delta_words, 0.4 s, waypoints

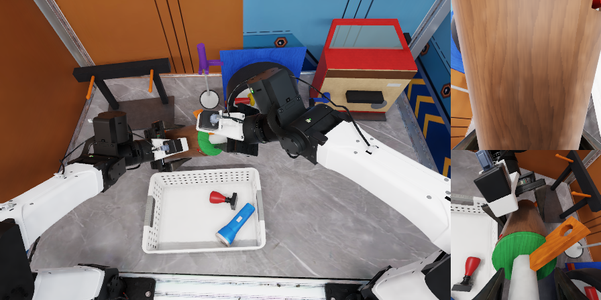R -41 489 327, -73 60 32, 9 -37 92, 55. L -144 574 361, 77 45 45, 14 57 -81, 83. Camera 720, -5 86 50, 100 6 0

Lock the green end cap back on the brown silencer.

R right 11 up 6 near 4 tipaway 0 close 1 L right 1 up 2 tipaway 0 close 41
